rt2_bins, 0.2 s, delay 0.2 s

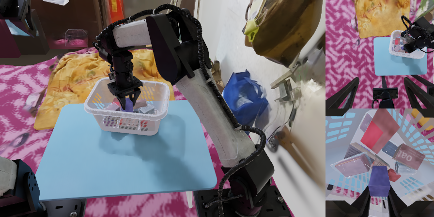R 371 44 103, -9 -4 -100, 51 -86 -1, 32. L 273 266 404, 43 -3 -90, -3 -100 1, 93. Camera -166 -11 576, 73 -10 -67, -9 -99 5

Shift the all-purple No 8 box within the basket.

0 119 110 125 127 126 84 172 128 128 128 128 128 128 1
